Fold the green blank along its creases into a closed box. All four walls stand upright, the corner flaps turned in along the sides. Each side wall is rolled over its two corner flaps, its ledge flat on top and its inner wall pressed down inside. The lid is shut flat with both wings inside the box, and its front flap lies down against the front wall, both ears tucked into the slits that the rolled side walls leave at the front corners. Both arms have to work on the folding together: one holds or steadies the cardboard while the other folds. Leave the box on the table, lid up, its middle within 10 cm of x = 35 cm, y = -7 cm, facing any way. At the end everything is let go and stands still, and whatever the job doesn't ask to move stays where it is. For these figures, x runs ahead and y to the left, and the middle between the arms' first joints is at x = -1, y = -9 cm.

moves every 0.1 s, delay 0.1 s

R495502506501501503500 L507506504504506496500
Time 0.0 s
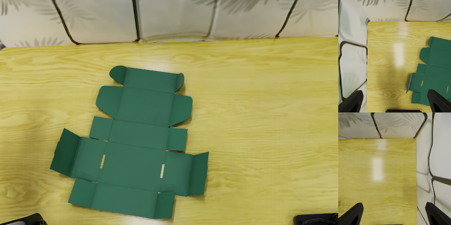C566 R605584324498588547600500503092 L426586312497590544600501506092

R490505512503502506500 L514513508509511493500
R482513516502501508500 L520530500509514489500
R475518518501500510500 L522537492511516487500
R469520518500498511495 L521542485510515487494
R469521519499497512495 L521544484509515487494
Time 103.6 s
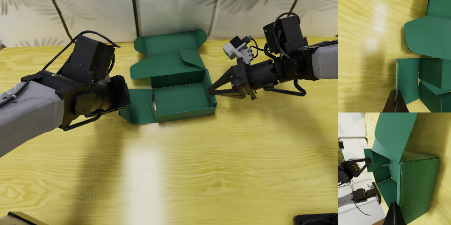C566 R528644329412548496548588507000 L475645326520587544594470515002

R502503499 L503483496496494508498
R502504499 L504485497496494508498
R502504499 L505487498496494509498
R502503499 L506489499496495509498
R502503499 L508489500497495508498
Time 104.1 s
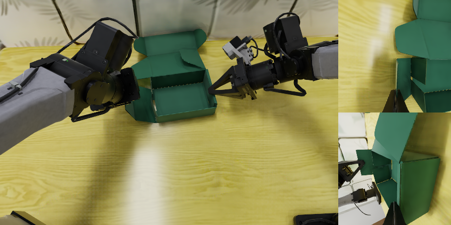C566 R528644329413548495548587507000 L479639326513589543596478516002

R502503499 L510490501497495507498
R502503499 L512490502498495507498
R502503499 L515491503498495506498
R502503499 L518493504499496505498
R502503499 L519494505499497503498
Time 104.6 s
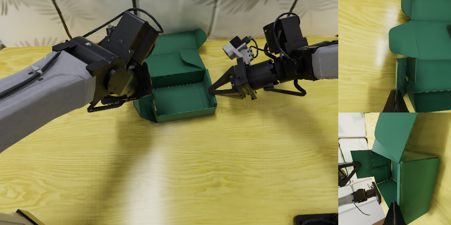C566 R528644329413548495548587507000 L484636327504591542598488517002

R502503499 L520496506500498501498
R502503499 L516498506501499499498
R502503499 L512500505501500499498
R502503499 L508502505
R502503499 L508502505
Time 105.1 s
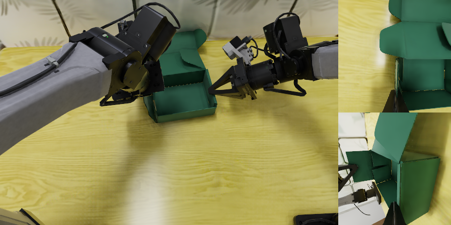C566 R528644329413548495548587507000 L488634328504591542598488517002

R502503499 L508502505
R502503499 L507502505
R502503499 L507502505
R502503499 L507502505
R502503499 L507502505
R502503499 L507502505
R502503499 L506502502500498501498
R502503499 L505502500499496503498
R502503499 L508500500499497503498
R502503499 L508500500499498503498
R502503499 L505500500500498503498
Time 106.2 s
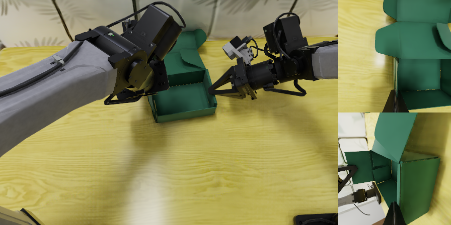C566 R528644329413548495548587507000 L491633328505591542598487516002

R502503499 L503499500500499503498
R502503499 L501499500500499503498
R502503499 L501500500500499503498
R502503499 L506498502500499500514
R502503499 L510497503501500497508
R502503499 L520493506503500490521
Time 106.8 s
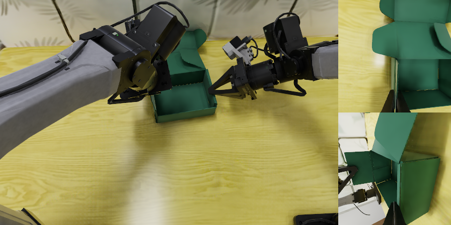C566 R528644329413548495548587507000 L492634328505591542598487517008

R502503499 L529486509505501482515
R502503499 L534482511507501474518
R502503499 L534479509508501470510
R502503499 L532478507508500470511
R502503499 L529472509509499471506
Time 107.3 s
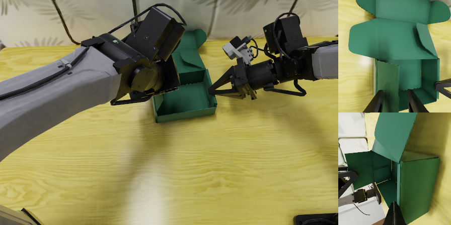C566 R528644329413548495548587507000 L500635330523587544593467516036

R502503499 L528475511509499476513
R502503499 L526481510509499480510
R502503499 L522491508508500485509
R502503499 L519499505506500488505
R502503499 L514504502504501493500
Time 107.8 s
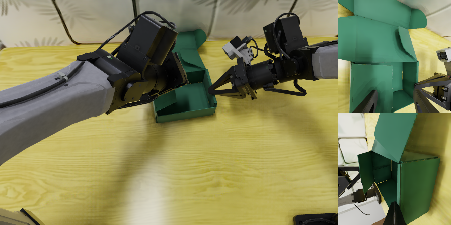C566 R528644329413548495548587507000 L507634332539578549583447516053

R502503499 L510509500502501496500
R502503499 L504514495499502502500
R502503499 L498517490496503506500
R502503499 L491512487496503509500
R502503499 L485508485495504512500
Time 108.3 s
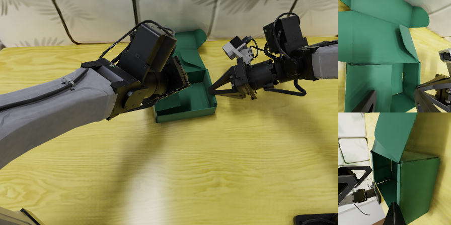C566 R528644329413548495548587507000 L507637332540577550582446517055

R502503499 L479502486495505513500
R502503499 L475494489497505513500
R502503499 L474487493500504510496
R502503499 L473481497503503507500
R502503499 L476479499504501505500
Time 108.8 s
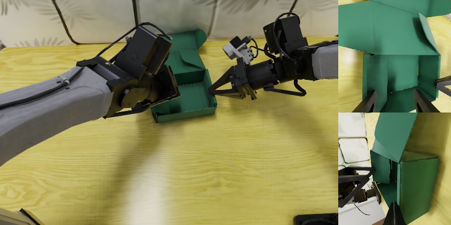C566 R528644329413548495548588507000 L501640328534584543588456517052

R502503499 L478484499504500504500
R502503499 L486489498503500503500
R502503499 L491491498502499502500
R502503499 L494492498
R502503499 L495492498
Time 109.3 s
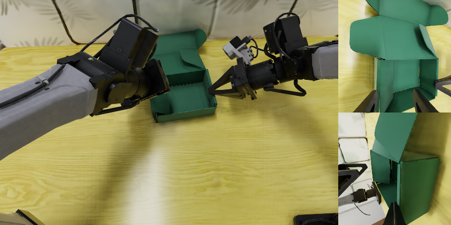C566 R528644329413548495548588507000 L496637329532583545588456517051

R502503499 L495492498
R502503499 L495492498
R502503499 L495492499
R502503499 L497494499
R502503499 L498498500
R502503499
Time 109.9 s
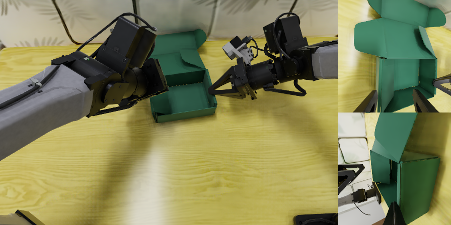C566 R528644329413548495548588507000 L495635328531583546589457517051

R502503499
R502503499
R502503499
R502503499
R502503499
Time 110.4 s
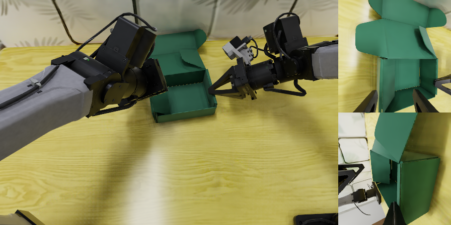C566 R528644329413548495548588507000 L495635328531583547589458517051

R502503499 L500502504502499501500
R502503499 L500504507503498502500
R502503499 L500510507503498504500
R502503499 L502517507502498505500
R502503499 L498527502499498510500
R502503499 L495537496495499514500
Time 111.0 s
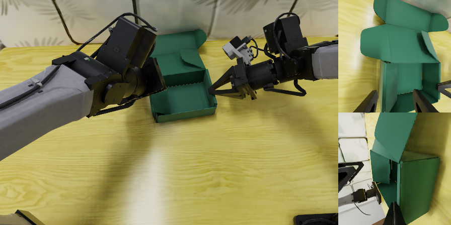C566 R528644329413548495548588507000 L493636330526583549590461518051

R502503499 L490539493493499522500
R502503499 L484537492491499530500
R502503499 L488530494492499531500
R502503499 L493520500494500529500
R502503499 L498514503496500522488
